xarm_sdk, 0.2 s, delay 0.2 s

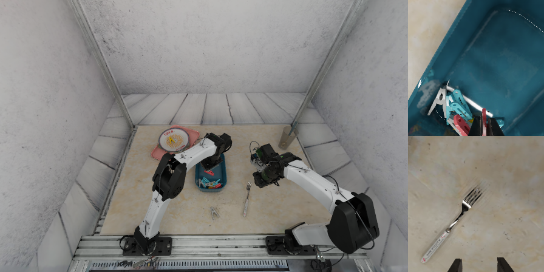R 243 -203 120, 18 8 -98, 34 -94 -1, 32. L 346 38 91, 15 13 -98, 56 -83 -2, 3. Camera -139 59 879, 67 0 -74, 0 -100 -1
right.set_servo_cartesian([243.3, -202.5, 120.4, -179.2, -11.5, 19.8])
right.set_gripper_position(291)
left.set_servo_cartesian([345.5, 38.0, 91.1, -178.6, -11.6, 34.0])
left.set_gripper_position(29)

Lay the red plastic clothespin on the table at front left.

right.set_servo_cartesian([243.1, -202.6, 120.1, -179.2, -11.4, 19.8])
right.set_gripper_position(294)
left.set_servo_cartesian([335.9, 37.9, 117.8, -180.0, -11.8, 34.5])
left.set_gripper_position(0)
